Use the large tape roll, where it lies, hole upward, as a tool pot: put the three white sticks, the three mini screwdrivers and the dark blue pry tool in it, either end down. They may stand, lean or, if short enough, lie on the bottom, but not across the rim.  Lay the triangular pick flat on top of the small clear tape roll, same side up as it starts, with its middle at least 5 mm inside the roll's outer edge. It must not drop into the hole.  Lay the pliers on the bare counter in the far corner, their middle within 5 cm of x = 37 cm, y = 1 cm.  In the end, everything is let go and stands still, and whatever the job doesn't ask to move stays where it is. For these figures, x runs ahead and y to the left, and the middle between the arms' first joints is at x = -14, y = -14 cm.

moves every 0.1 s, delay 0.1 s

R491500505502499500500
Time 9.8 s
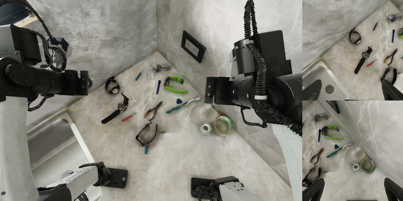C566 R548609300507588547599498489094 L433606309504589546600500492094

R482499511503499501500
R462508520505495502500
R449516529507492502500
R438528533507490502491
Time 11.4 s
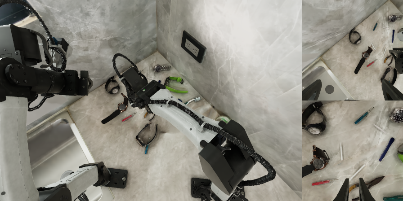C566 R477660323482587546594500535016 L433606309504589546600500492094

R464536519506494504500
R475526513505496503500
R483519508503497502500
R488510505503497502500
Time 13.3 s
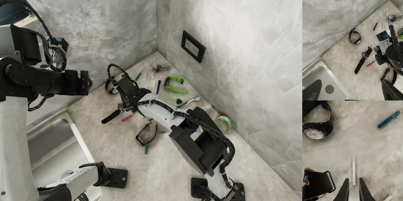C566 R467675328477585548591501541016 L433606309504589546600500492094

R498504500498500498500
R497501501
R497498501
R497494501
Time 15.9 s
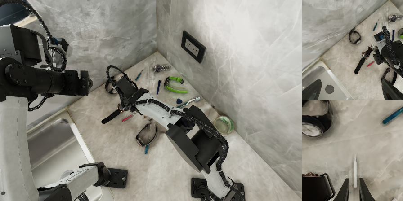C566 R466678327479587546591500542016 L433606309504589546600500492094

R503512498
R503509498
R502507499
R502507499
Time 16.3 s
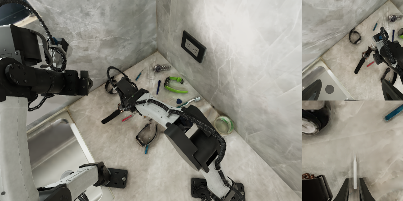C566 R466680327480587545591499542016 L433606309504589546600500492094

R502507499
R502507499
R502506499
R502505499
R502505499
R502505499
R502505499
R502505499
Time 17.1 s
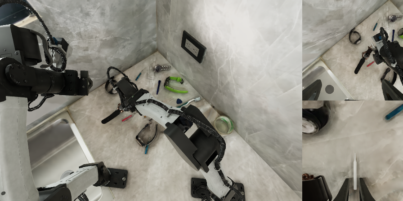C566 R466680327480587545591499542016 L433606309504589546600500492094

R503505498
R503505498
R503505497
R503504496
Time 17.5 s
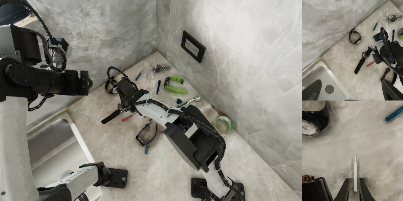C566 R466680327479587546591500542016 L433606309504589546600500492094

R503505496
R504506496497500498500
R504507496497500498500
R504507496497499498500
R503507495497499498500
R503507495497499498500
R502507495497499498500
R503507495497499498500
R503507495497499498500
R503507495497499498500
R502507495497499498500
R502507495497499498489
R502507495497499498489
R503507495497499498500
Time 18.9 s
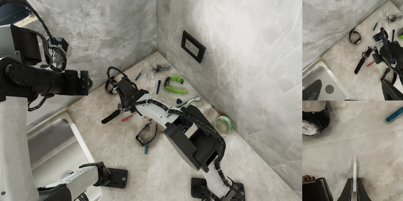C566 R466680327479586546591500542006 L433606309504589546600500492094

R504507495497499497500
R504507495497499497500
R503507495497499497500
R503507495498499498507
R503506496498500498500
R506500493496499496490
R510494489495499495496
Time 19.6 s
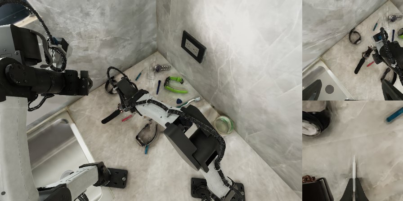C566 R466680327479586546591500542004 L433606309504589546600500492094

R521477484494497493496
R533460478492495490496
R551450470490489485496 L508500502501503500500
R563441470490484484496 L516500504501506500500
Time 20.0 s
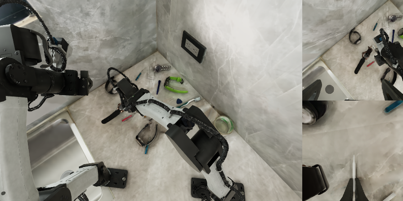C566 R469680325483589542590497544004 L433606309504589546600500492094

R569437473493481486496 L529504508503518500500
R570439473494478488496 L538507511504528501500
R569447471494477488496 L546514513505536501500
R569454470494476487496 L554518515507542500500
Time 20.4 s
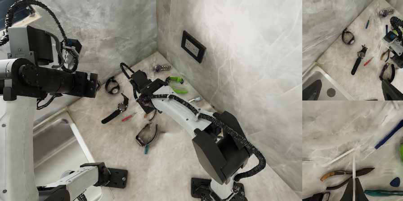C566 R491670317497596529581486556004 L440608310509589545598500479094

R569458469494476487496 L558523515507545499495
R570460469494476487496 L561525515507546499495
R571460470495476487496 L563525516507546499489
R573461472496476485496 L564527515506546498491
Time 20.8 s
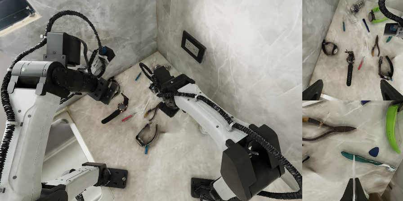C566 R516662307508598516564483575004 L458618312528589536578501437088

R575463472497476484496 L563528513506546498485
R575466473497476483496 L563528511505546498489
R576468474497475482496 L563529509505546497484
R576470475497474481496 L563529507504546497489
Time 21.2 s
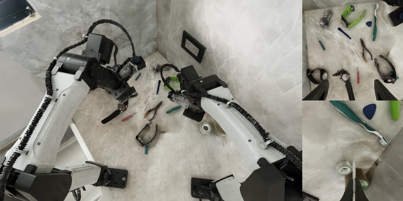C566 R540657299519598510545482587004 L476630315540589520543501410068

R572474478498475481496 L561526507504546496485
R568477480498476481496 L561523508505546495490
R553489485500479484496 L560522506504546495488
R541499492502483487496 L558525502502546495493
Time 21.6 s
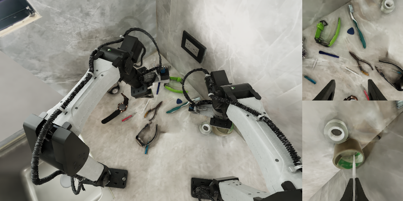C566 R560655291532595507527484595004 L491641318544590502505500400051

R525502498504488491496 L555528499500546496495
R516500502507493495496 L551531494498546497500
R509491507510496497496 L545536494498543498500
R506486509511498498496 L541540494498540498500
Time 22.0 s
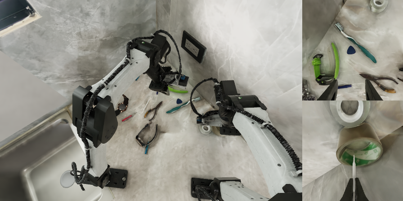C566 R570661285539592503513492599004 L510651324544589488462506408043

R504481511511499498496 L530542492497529498500
R504482510511500498496 L521543492496520498500
R504482509511500498496 L510533487494512499500
R504482509511500498496 L507523489494507499500
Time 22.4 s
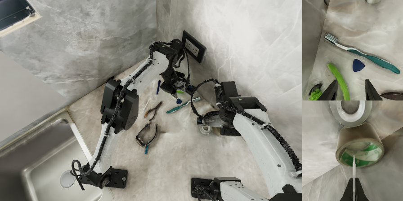C566 R570662285539592504511491599004 L522666326538590477435508424043

R503484508509500499496 L507511491496504498500
R502489505506500499496 L507505492496503497500
R501494504503500500496 L506504491495503498500
R500496504 L504504490495502498500
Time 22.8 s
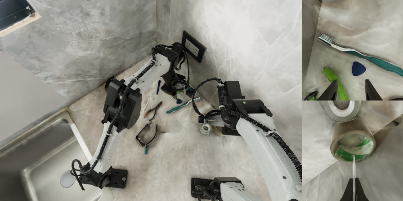C566 R571658286540591511511484598004 L523671326536590475432507427043

R500496503 L504504490495502498500
R500496503 L504504490495502498500
R500496503 L503504490495502499500
R499497503 L502505492496502500500
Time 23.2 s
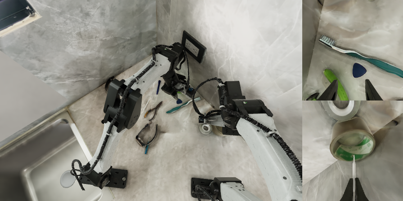C566 R571658287540591511511483598004 L524671325538589474432508427043

R499498502 L499504494496501501500
L498501496
L497497498
L498495499
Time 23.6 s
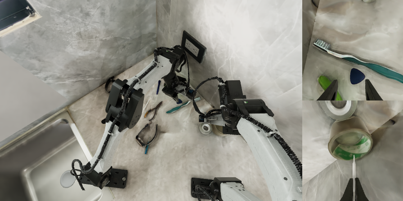C566 R571657287540591512511482598004 L524673323538588470431505428043

L499496500
L499497500
L499498501
hold
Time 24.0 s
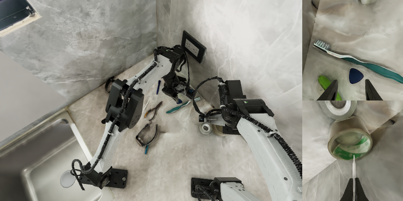C566 R571657287540591512511482598004 L524672323537588469431504428043

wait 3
R499507503502500500496 L500503500500499501500
R498513506504500500496 L501506499499498501500
R497524505503501500496 L501508499
R497536501 L500510499498498502500
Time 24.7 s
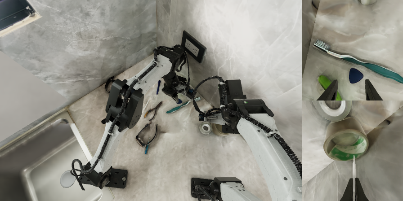C566 R571657289540590514511480597004 L524672323537588469431504428043

R496540497 L500511498498498502500
R495542496497501500496 L500513498498499502500
R495536494496501500496 L500511498498499502500
R497530492495501500496 L500510498498499502500
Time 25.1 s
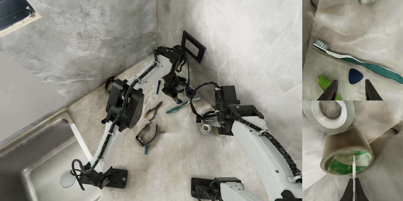C566 R571666289540590516510478597004 L524673323537588469431504428043

R498522492495501500496 L501509499
R499518491495501500496 L501507499
R499516490495501500496 L501506499
R499516489495501500496 L501504499
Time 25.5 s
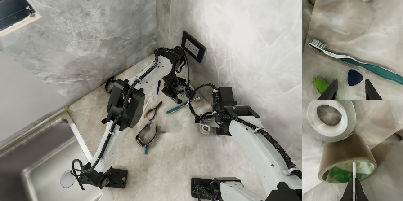C566 R570668290540590516510478597004 L524674323536588468431502428043

R499516489495501500496 L501502500
R499516489494501500496 L501502500
R499513491495501500496
R499507495497501500496
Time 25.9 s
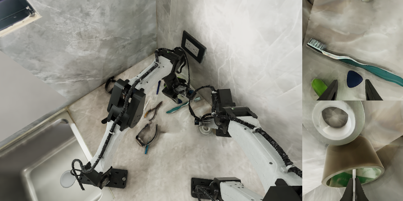C566 R570671288540591513511481598004 L524675322536587467431501428043

R499503497
hold
hold
hold
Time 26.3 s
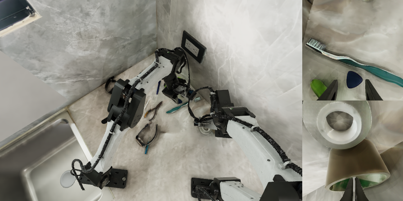C566 R570672287540591512511482598004 L524675322536587467431501427043

hold
R500500499500500499514 L500502500
R500500500500500499512 L500505500500499500500
R501500500500500500509 L499508499499499501500
L498511498
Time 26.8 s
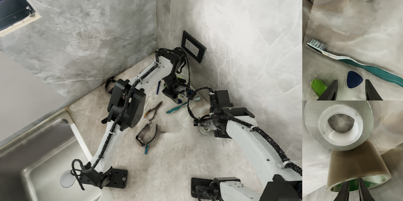C566 R569673287540591512511482598015 L524675322536587467431501427043

R503491494497500500500 L498512497498500501500
R503483487495500500500 L497514497
R496463481498500502500 L497513497498500502500
R489443477502500504500 L497512497
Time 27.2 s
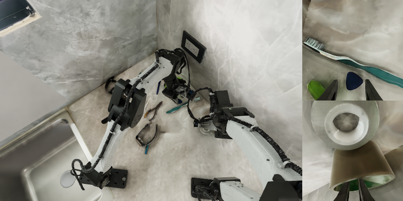C566 R569672285540591509511485598015 L524677322535587467432500427043

R475431473512499511500 L498510497
R463432466517499517500 L498508498
R455441455516499523500 L498507498
R451447451514499527500 L498508498
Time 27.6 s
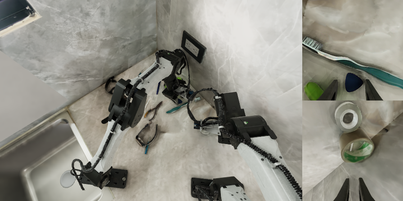C566 R563652280532591526511469594015 L524678322535587466432499427043

R450450451511500530500 L498507498
R449451451509500532500 L498507498
R449451453505500534500 L498505498
R449451453503501535500 L498505498
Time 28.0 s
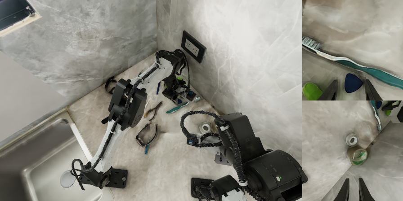C566 R546636269505590543515457589015 L524678322535587466432499427043

R449451454498501536500 L498505498
R449450454495501537500 L498505498
R451450455489501537500 L498505498
R451449456485500537500 L498505498
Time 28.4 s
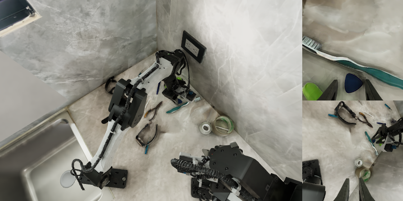C566 R526620255469585543518460590015 L524678322535587466432499427043

R454450460480499534500 L498505498
R454450462478497532500 L498505498
R460458470479497528500 L498505498
R463464473481494526500 L498505498
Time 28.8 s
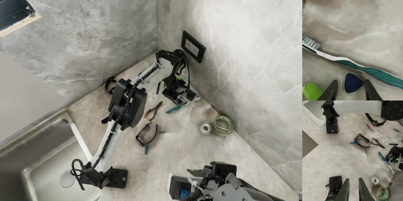C566 R513608242445579527521481596015 L524678322535587466432499427043

R472474478486495520500 L498505498
R478478482491496515500 L498505498
R484481488495497512500 L498505498
R488483493497498510500 L498505498
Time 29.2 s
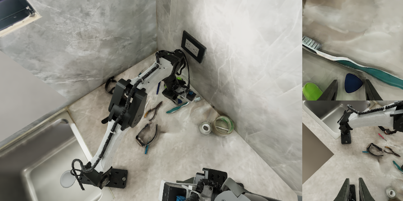C566 R506605236436575515519496598015 L524678322535587466432499427043

R490483497498499509500 L498505498
R492484497499499509500 L498505498
R492484497499499509500 L498505498
R492483497500499509500 L498505498
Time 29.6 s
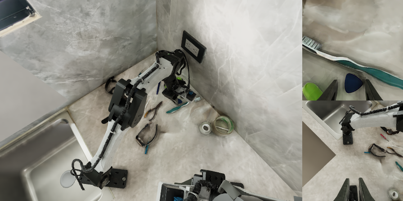C566 R506605236435575514519498598015 L524678322535587466432499427043

R494485497500498508500 L498505498
R496487498500499507500 L498505498
R499490499500499505500 L498505498
R500494500 L498505498
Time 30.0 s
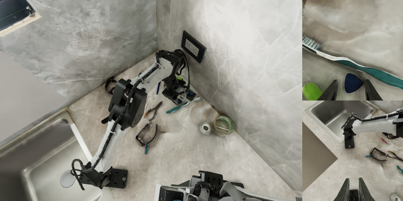C566 R503602235431571513518500598015 L524678322535587466432499427043

R501497500 L498505498
L498505498
L498505498
L498505498
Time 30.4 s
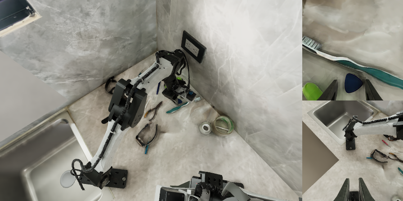C566 R503601235430570512517501598015 L524678322535587466432499427043

L498505498499500501482
L498505498499500501482
L496505497498500502490
L495505496498500502500
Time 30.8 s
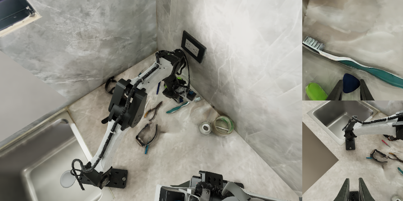C566 R503601235430570512518501598015 L525678322536587467432501427027

L495505496498500502500
L496505496498500502500
L495505496498500502500
L495505496498500503500
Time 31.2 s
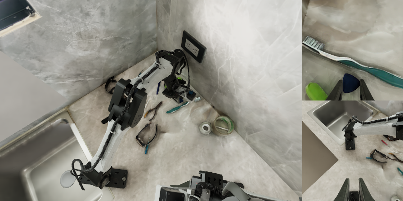C566 R503601235430570512517500598015 L525678322536587467432501427027

L493496493497500504500
L491488490495500505500
L496467486496499504500
L501446482498498502500
L516433471503497498500
L527423460507495494500
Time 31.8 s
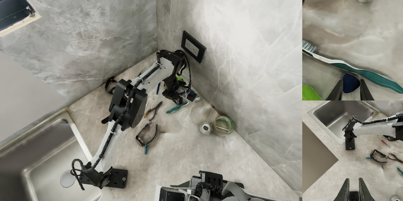C566 R503601235430570512517500598015 L524676318533587463433494426027

L538423445509494491500
L549432443510492489500
L559456456510491488500
L565476470508489488500
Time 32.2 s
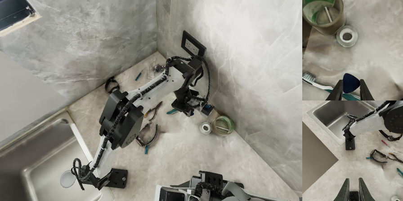C566 R503601235430570512517500598015 L534661297534588466433496425027

L552498490507490490500
L538509501506491491500
L522512506504493493500
L512511509503495496500
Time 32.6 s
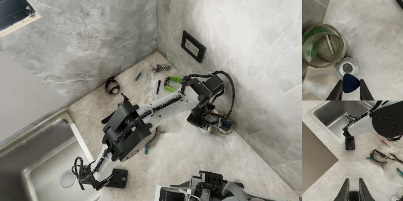C566 R503601235430570512517500598015 L547663286538587469436500423027

L510503509503497496500
L509496510503498495500
L509492510503499495500
L508491509503499495500
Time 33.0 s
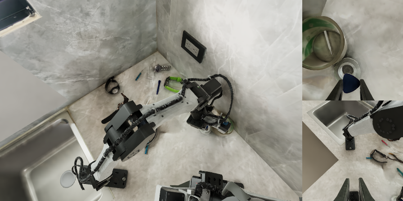C566 R503601235430570512517500598015 L547668287538588470440499420027

L508490509503499495500
L508490509503499495500
L507490508503499495500
L506491506503500496500
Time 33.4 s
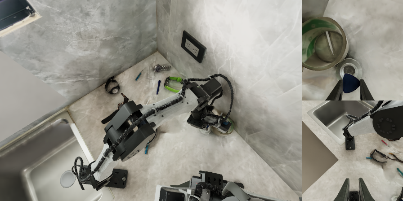C566 R503601235430570512517500598015 L548668287539587471440501420027

L505491504502500497500
L504492503
L503492502
L502493502
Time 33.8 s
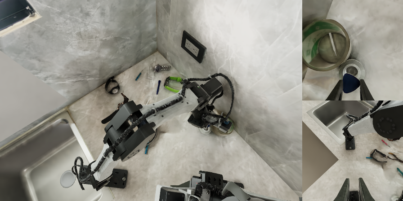C566 R503601235430570512517500598015 L549668288541587472440503420027

L501495501
L501496501
L500496500
L499497500
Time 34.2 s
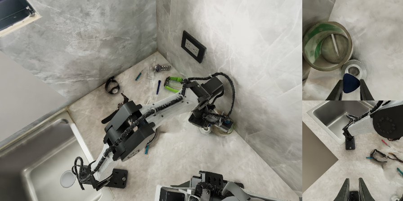C566 R503601235430570512517500598015 L550667289542587473440504420027

L499498500
L499498499
L499498499
L499498500
L499498500
L499498500
L499498500
L499498499
L499498500
L498501500
L498504500499500501500
L497509501498500502500
L496513501498500503500
L497515501497500504500
L498518500497500504500
L498520499497500504500
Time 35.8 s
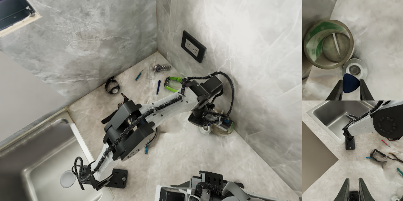C566 R503601235430570512517500598015 L549667289542587473441504420027

L497523497496501505500
L496525497496501505500
L496526497496501506500
L496526497496501506516
L496526497496501506516
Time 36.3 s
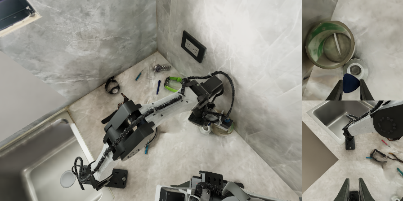C566 R503601235430570512517500598015 L550666290542587473441504420027

L496525497496500505509
L496523497496500505500
L496521497497501505500
L497514498498501503500
